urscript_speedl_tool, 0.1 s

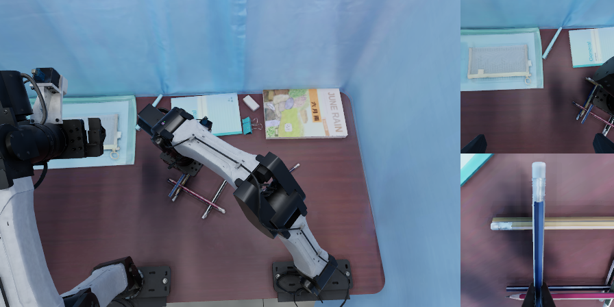R -106 808 267, 0 100 0, 86 0 -50, 6. L -289 553 248, 0 87 50, 100 -1 3, 95. Camera 867, 1 93 36, 100 -1 0

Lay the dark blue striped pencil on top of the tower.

speedl(in_tool([0.000, -0.002, 0.022, 0.00, 0.00, 0.00]), a=5) # right
rq_move(255) # right
speedl(in_tool([0.000, 0.000, 0.000, 0.00, 0.00, 0.00]), a=5) # left
rq_move(0) # left
